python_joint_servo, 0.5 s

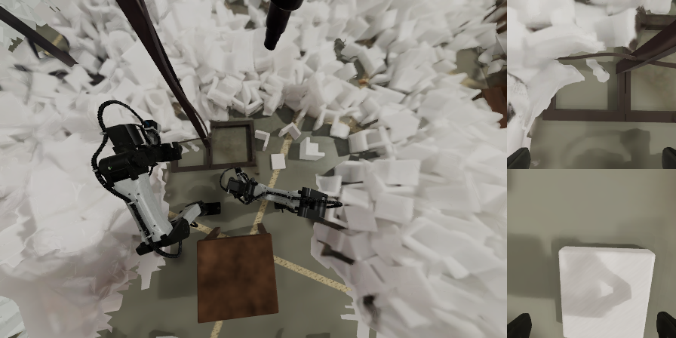R joints 71 90 53 -42 5 52, 111 18 58, 15 15 -98, 32 -94 -10, 93. L joints 14 77 98 -84 6 10, 275 308 316, 46 -1 -89, 3 -100 2, 94. Camera 65 -6 894, 17 -5 -98, -8 -100 4
right.servo_j([1.242, 1.573, 0.928, -0.731, 0.096, 0.916])
right.gripper.move(0.093)
left.servo_j([0.240, 1.348, 1.712, -1.465, 0.113, 0.181])
left.gripper.move(0.094)

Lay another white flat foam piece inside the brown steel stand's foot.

right.servo_j([1.251, 1.578, 0.891, -0.693, 0.141, 0.937])
right.gripper.move(0.094)
